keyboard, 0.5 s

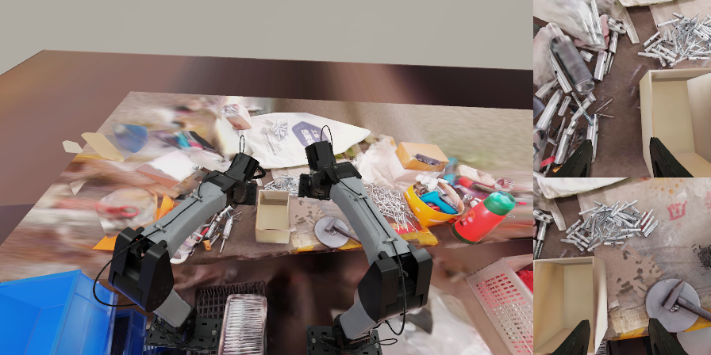R 152 617 491, -2 86 52, 99 7 -8, 50. L -68 653 495, 5 83 55, 100 -2 -7, 51. Camera 831, 1 75 66, 100 -2 0

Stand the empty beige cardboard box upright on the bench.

R> d5 r5 i2 L> a6 r2 x1
